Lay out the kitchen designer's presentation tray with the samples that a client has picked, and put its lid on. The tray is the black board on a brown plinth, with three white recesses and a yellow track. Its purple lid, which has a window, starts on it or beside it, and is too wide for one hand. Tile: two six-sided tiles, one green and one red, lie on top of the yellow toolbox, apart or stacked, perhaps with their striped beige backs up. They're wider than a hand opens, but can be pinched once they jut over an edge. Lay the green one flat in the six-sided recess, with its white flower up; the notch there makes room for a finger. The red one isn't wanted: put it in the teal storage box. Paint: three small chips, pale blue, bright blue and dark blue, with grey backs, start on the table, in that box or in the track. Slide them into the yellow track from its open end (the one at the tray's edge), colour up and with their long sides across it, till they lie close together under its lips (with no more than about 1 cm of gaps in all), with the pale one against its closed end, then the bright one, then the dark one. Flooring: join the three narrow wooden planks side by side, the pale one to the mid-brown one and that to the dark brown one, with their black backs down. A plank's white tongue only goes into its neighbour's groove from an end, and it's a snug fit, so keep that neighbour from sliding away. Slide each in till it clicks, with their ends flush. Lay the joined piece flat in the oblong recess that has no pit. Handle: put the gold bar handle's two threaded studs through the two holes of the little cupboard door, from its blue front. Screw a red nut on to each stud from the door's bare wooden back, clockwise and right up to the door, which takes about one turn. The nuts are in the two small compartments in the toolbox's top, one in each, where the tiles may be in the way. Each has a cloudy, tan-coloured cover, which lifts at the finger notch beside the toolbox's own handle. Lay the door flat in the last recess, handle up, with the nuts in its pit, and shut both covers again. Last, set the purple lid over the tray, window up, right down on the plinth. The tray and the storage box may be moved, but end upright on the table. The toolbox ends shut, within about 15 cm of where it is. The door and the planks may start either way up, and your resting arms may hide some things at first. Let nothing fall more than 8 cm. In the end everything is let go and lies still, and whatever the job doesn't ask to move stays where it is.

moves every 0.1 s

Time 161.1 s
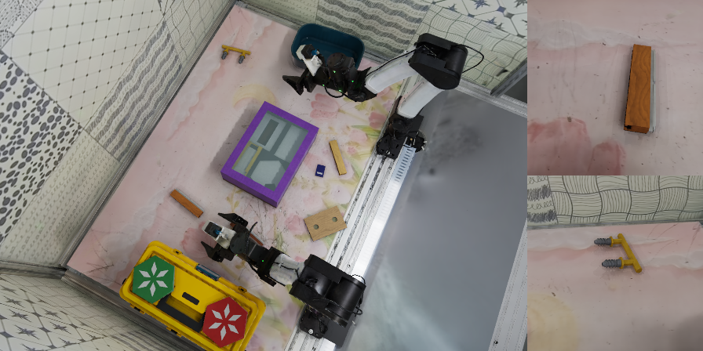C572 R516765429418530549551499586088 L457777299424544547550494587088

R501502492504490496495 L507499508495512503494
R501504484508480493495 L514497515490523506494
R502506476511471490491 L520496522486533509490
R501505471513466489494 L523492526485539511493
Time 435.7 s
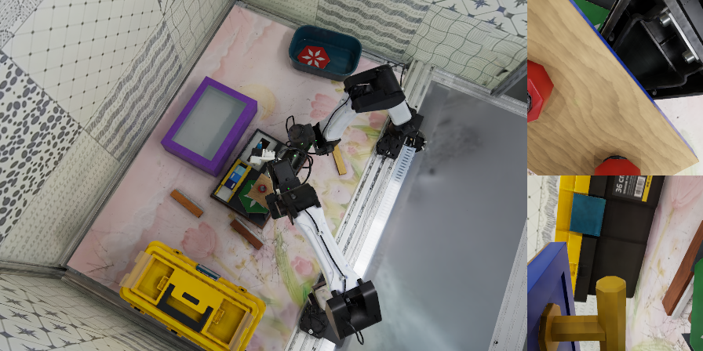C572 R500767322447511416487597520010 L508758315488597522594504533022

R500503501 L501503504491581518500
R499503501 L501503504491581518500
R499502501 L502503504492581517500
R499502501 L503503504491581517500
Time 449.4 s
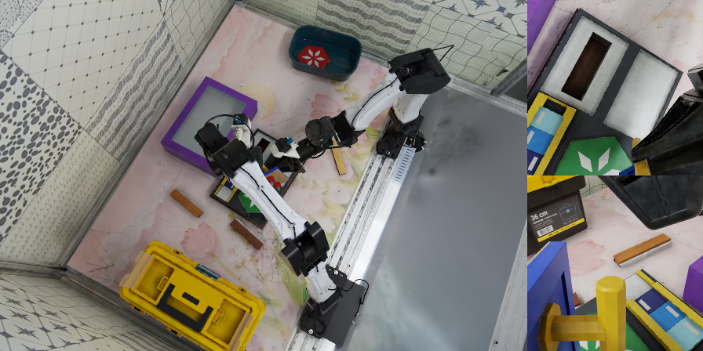C572 R498761339414531459459505591010 L488744346527586544596475490027

R503497524544507510491 L529529559507517492500
R503496524544506509491 L528529560508516492500
R502497523545506507491 L521519540506512494500
R502496523545506505491 L516509520504508495500
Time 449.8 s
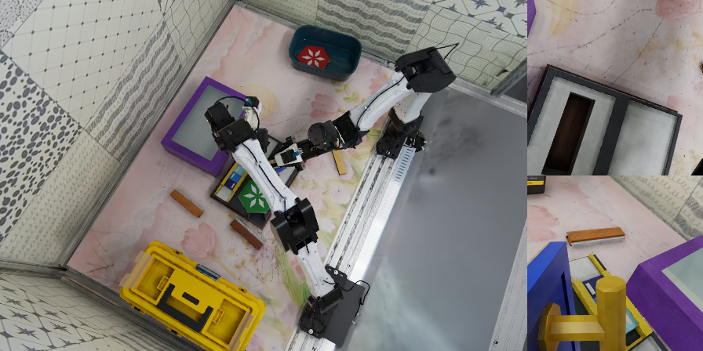C572 R498762344410536475463467587010 L493753362536582544593472477027

R502495523545506504491 L511500504502504496500
R501492523544505504491 L509495501502503497500
R499489523544505503491 L508497500501503497500
R499488522544505502491 L508497499501503497500
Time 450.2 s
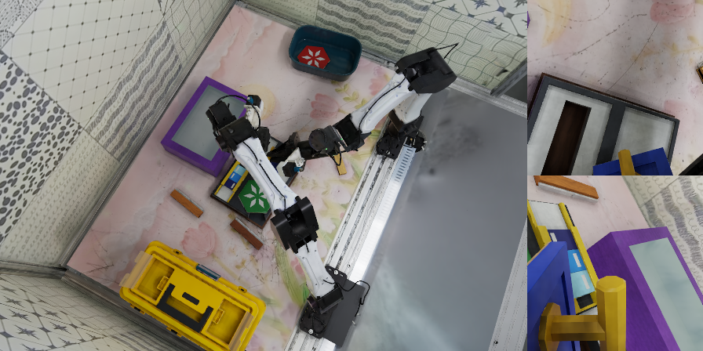C572 R499764352408540498467428561010 L494752364538581545592471474027

R498489521544505500491 L507499498500502497500
R498492520544505498491 L506501497
R498496521544505497491 L504502497
R499500521545505496491 L503502497
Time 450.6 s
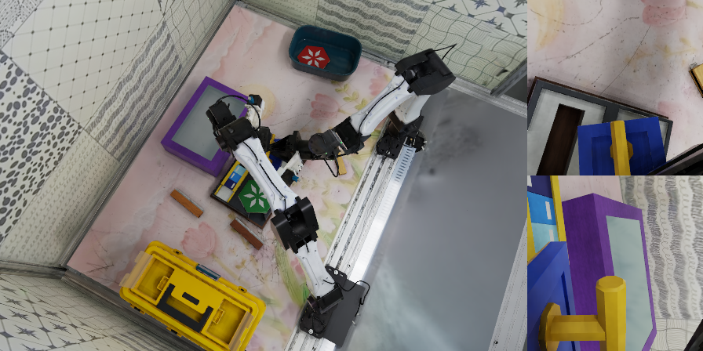C572 R499763358409537516467409526010 L495752364540580545591470473027

R499499515532504497491 L501502498
R498493509519504499491 L501502499
R498490503508503502491 L500502499
R498490500503502502491 L500502499
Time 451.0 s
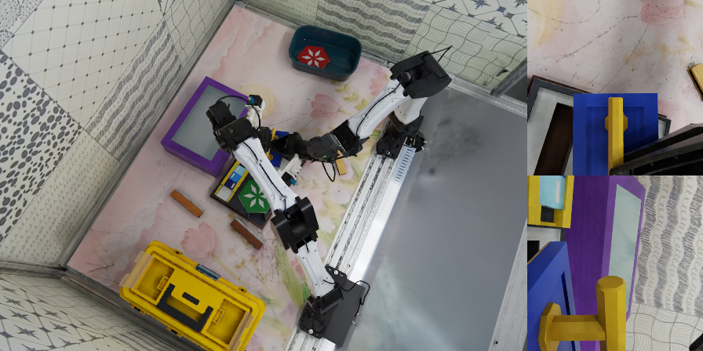C572 R499764362410536526465407506010 L496752363540580545591469473027

R497491499501502502491 L500502499
R497492498
R497493498
R499497499
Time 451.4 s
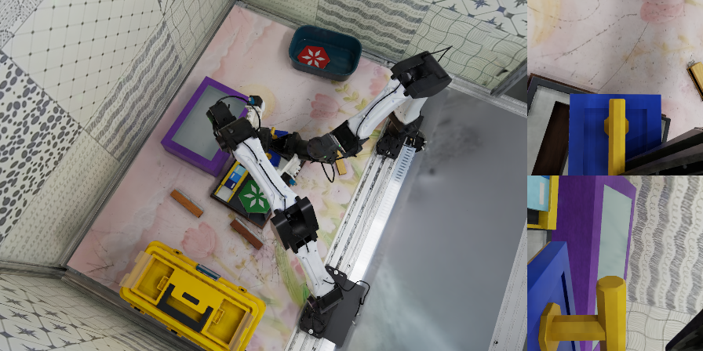C572 R498762361410533527467406505010 L496752363541580544591468473027

hold
R501502501
R501502500
R501503500
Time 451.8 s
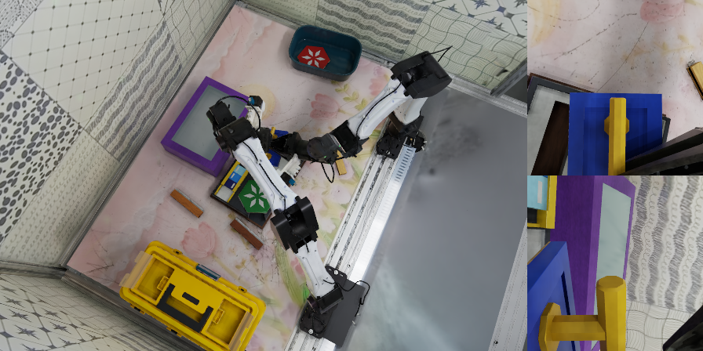C572 R498762361410533528467406505010 L496753363541580544591468473027

hold
hold
hold
L505505511501501501500
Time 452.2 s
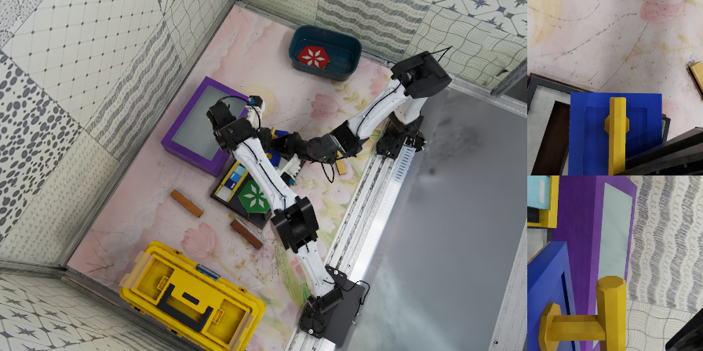C572 R499762361410534528467406506010 L496753363541580544591468473027

L510511521
L513516525502501501500
L514521525
L510523521
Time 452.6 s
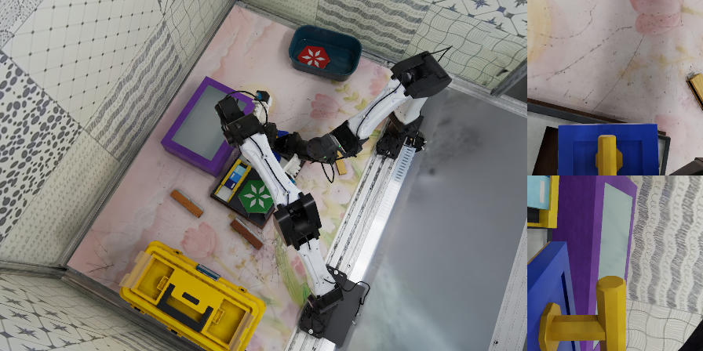C572 R499762361410534528467406506010 L500754368541579545591470470027

L506524517
L502520512
L500516508
L499511505
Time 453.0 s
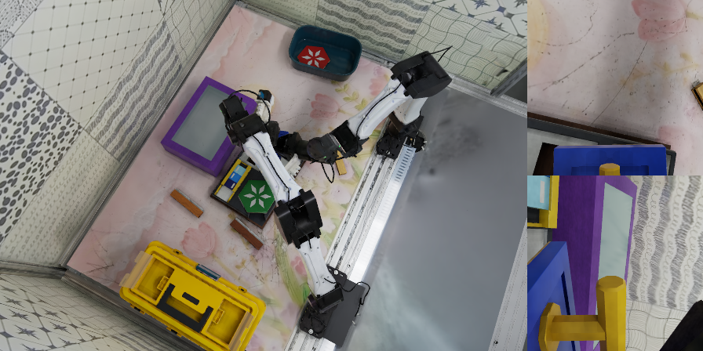C572 R499762361410534528467406506010 L502758372541579546591470470027

L499510504
L499509503
L499509502
L500509502
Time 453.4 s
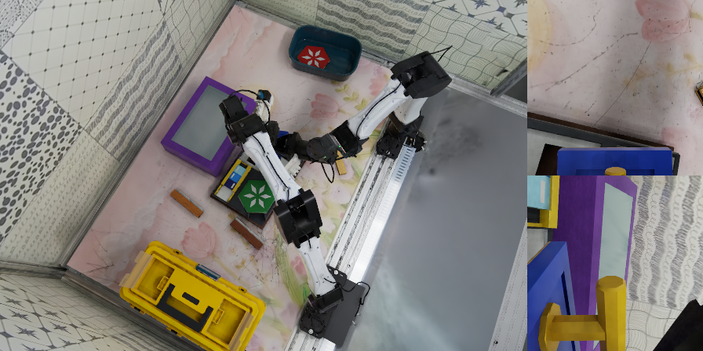C572 R499762361410534528466406506010 L501759372541579546591470471027

L500506502
L500503501
hold
hold
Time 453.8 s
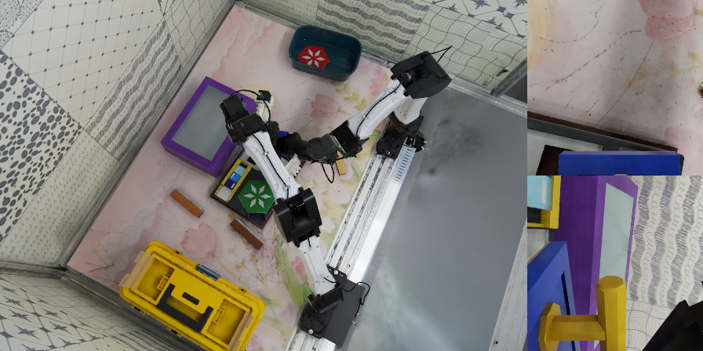C572 R499762361410534528466406506010 L501761372540580545591470472027

L500499500500501500473
L500499500500501499473
L500499501500501500490
L499499501500500500491
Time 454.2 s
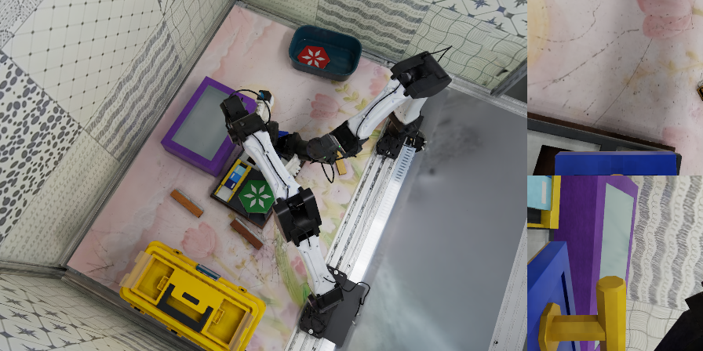C572 R499762361410534528466406506010 L502761372541580544591469471010

L499499500501500500490
hold
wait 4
R500499500500499501514
R500499500500499501507
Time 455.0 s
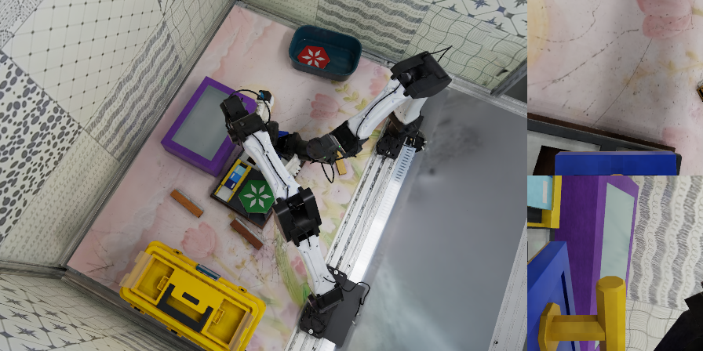C572 R499762361410534528466406506015 L502761373541579545591469471010

R500499500500499501505
L501497498
L501497498
L501497498
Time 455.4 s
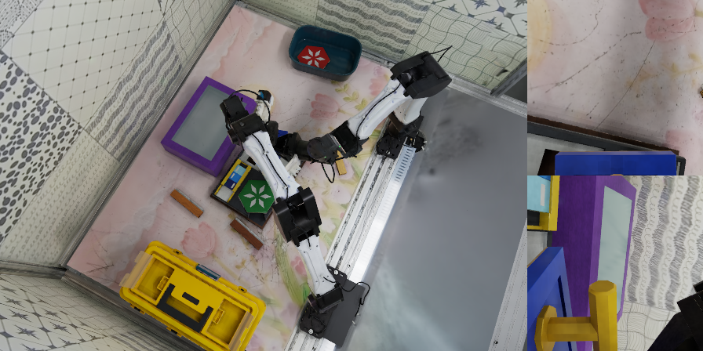C572 R498762361410533527467406505018 L501761373541579545591470471010

L501497498
R513496497 L501497498
R525492493 L501497498
R536488490 L501497500
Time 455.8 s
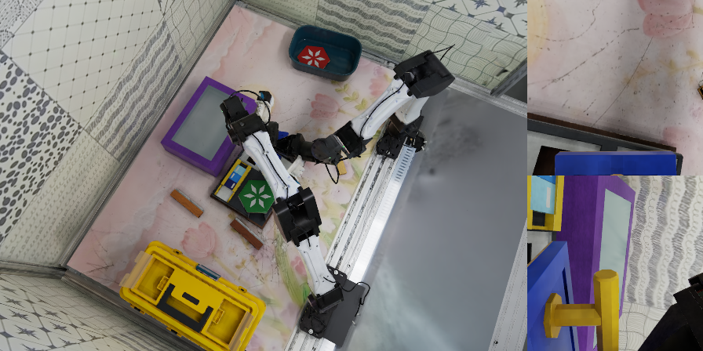C572 R502760359409532525468405505018 L502762372541580544591469471010

R541486490 L500496501
R529493498500504498500 L500496502
R518502505502505496500 L499496502
R509509509503505495500 L499496502
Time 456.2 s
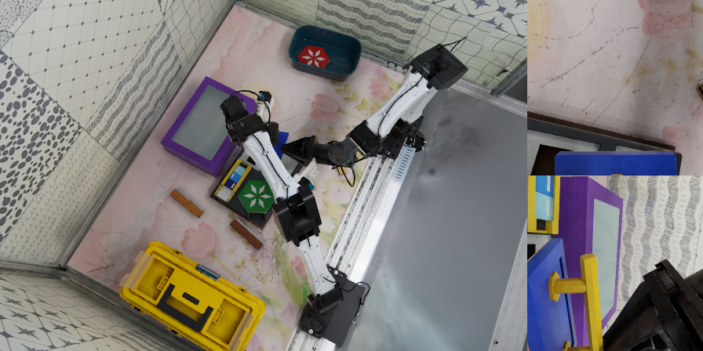C572 R510756355408531524470405507018 L502762372542580544591469471010

R506509508503504495500 L499496502
R504507507502503496500 L499497502
R504506506502502497500 L500498501
R503504504501502498500 L500498501
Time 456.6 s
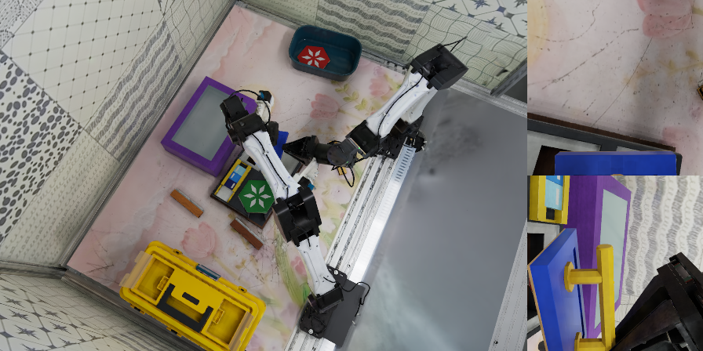C572 R511757357409533526468406506018 L502761372541580544591469471010

R502502503
R501501502
hold
hold
